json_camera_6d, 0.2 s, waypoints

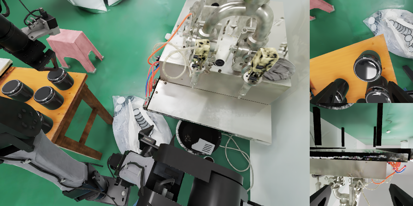R 29 118 569, 46 -58 67, -88 -36 30, 91. L -352 -133 463, -1 24 97, 86 50 -11, 80. Camera 582, -8 -49 -87
{"right": {"position": [0.029, 0.118, 0.569], "rotation": [-0.063, 0.729, 0.681, -0.885, -0.357, 0.300], "gripper": 0.091}, "left": {"position": [-0.352, -0.133, 0.463], "rotation": [0.511, -0.833, 0.211, 0.860, 0.499, -0.112], "gripper": 0.080}}

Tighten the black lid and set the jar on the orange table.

{"right": {"position": [0.029, 0.118, 0.569], "rotation": [-0.063, 0.730, 0.680, -0.885, -0.357, 0.301], "gripper": 0.092}, "left": {"position": [-0.354, -0.137, 0.450], "rotation": [0.508, -0.840, 0.191, 0.861, 0.505, -0.068], "gripper": 0.081}}
